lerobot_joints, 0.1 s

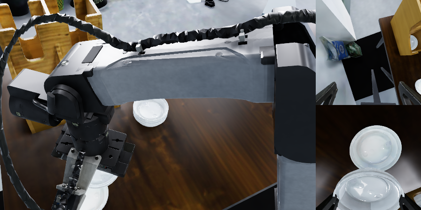R joints 64 114 91 -67 5 -90, 180 23 85, 9 -3 -100, 45 89 1, 89. L joints 14 77 99 -83 5 12, 278 361 313, 49 3 -87, 1 -100 -3, 93. Camera -83 7 554, 63 -21 -75, -21 -97 10
{"right_j1.pos": 63.9, "right_j2.pos": 113.8, "right_j3.pos": 91.4, "right_j4.pos": -67.0, "right_j5.pos": 5.0, "right_j6.pos": -89.5, "right_grip.pos": 96, "left_j1.pos": 13.8, "left_j2.pos": 77.1, "left_j3.pos": 98.5, "left_j4.pos": -82.8, "left_j5.pos": 5.1, "left_j6.pos": 12.2, "left_grip.pos": 100}

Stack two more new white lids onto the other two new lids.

{"right_j1.pos": 65.9, "right_j2.pos": 116.1, "right_j3.pos": 94.7, "right_j4.pos": -68.9, "right_j5.pos": 7.7, "right_j6.pos": -90.0, "right_grip.pos": 92, "left_j1.pos": 13.8, "left_j2.pos": 77.1, "left_j3.pos": 98.5, "left_j4.pos": -82.8, "left_j5.pos": 5.1, "left_j6.pos": 12.2, "left_grip.pos": 100}
